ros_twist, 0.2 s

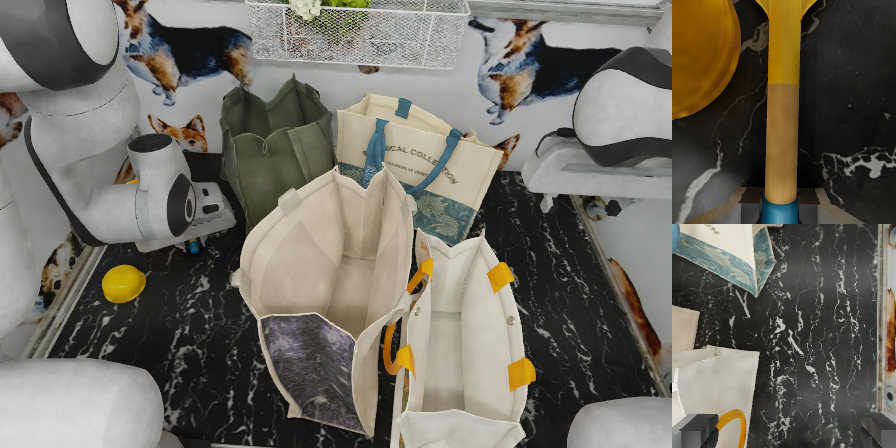R 329 -309 316, -1 0 -100, 0 -100 0, 78. L 441 353 13, 0 0 -100, 44 -90 0, 18. Camera -67 31 717, 64 1 -77, 5 -100 3

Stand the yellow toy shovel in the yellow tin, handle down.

right_twist: {linear: {x: 0.000, y: 0.000, z: 0.000}, angular: {x: 0.00, y: 0.00, z: 0.00}}
right_gripper: {position: 0.078}
left_twist: {linear: {x: -0.068, y: -0.023, z: 0.005}, angular: {x: 0.00, y: 0.00, z: -0.52}}
left_gripper: {position: 0.013}
